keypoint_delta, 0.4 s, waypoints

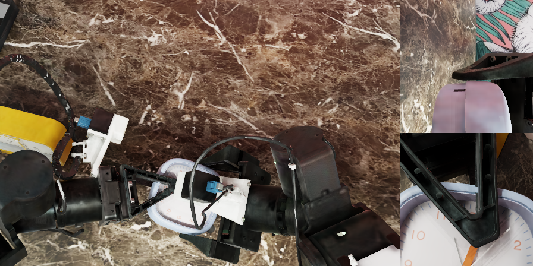R -4 636 107, -80 57 18, 20 -3 98, 95. L -45 621 121, 95 25 19, 27 -96 -5, 38. Camera 754, 0 95 31, 100 0 0

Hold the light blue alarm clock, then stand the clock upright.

R541483480494499513514498518 L501498500495515501504483500
